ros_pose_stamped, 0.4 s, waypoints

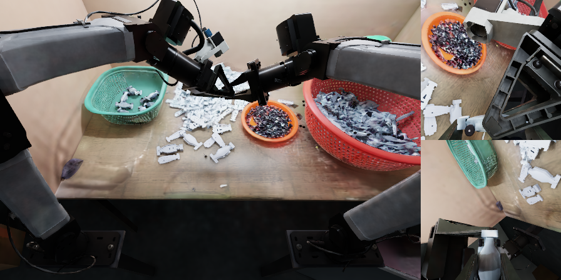R 318 -57 217, 11 88 -46, -51 -35 -79, 24. L 314 -45 217, 0 -80 -59, -65 -45 61, 62. Camera -84 -11 549, 60 0 -80, 0 -100 0
right_pose: {position: {x: 0.3183, y: -0.0572, z: 0.2166}, orientation: {x: -0.817, y: 0.254, z: 0.091, w: 0.510}}
right_gripper: {position: 0.0243}
left_pose: {position: {x: 0.3142, y: -0.0446, z: 0.2172}, orientation: {x: 0.837, y: -0.311, z: 0.157, w: 0.422}}
left_gripper: {position: 0.0620}

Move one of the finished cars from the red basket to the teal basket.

right_pose: {position: {x: 0.3181, y: -0.0618, z: 0.2199}, orientation: {x: -0.815, y: 0.255, z: 0.093, w: 0.511}}
right_gripper: {position: 0.0424}
left_pose: {position: {x: 0.3143, y: -0.0396, z: 0.2201}, orientation: {x: 0.840, y: -0.308, z: 0.159, w: 0.418}}
left_gripper: {position: 0.0547}
